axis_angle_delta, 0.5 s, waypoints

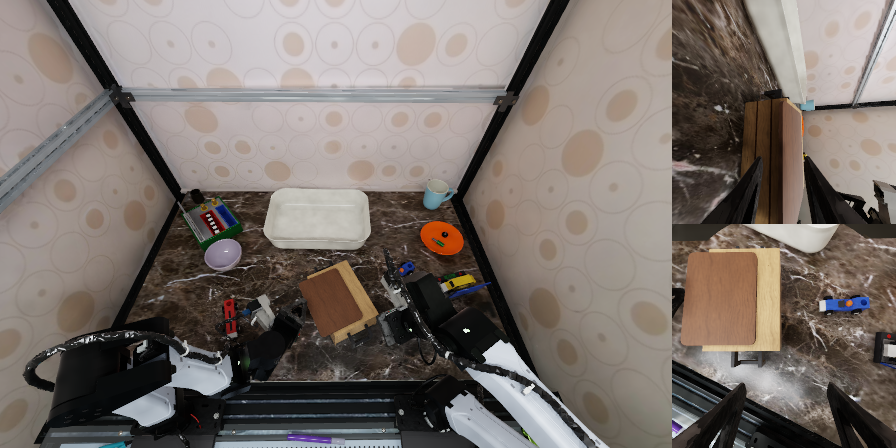R 186 -205 152, 46 22 -86, 43 -90 0, 83. L 232 31 93, 87 -41 -27, 14 -32 94, 41. Camera -58 -53 795, 64 -2 -77, -1 -100 1

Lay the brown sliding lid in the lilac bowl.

right position: 0.0 0.0 0.0; gripper: 8.4
left position: 3.9 -2.1 0.1; rotation: 0.08 -0.04 1.00 0.3; gripper: 4.2
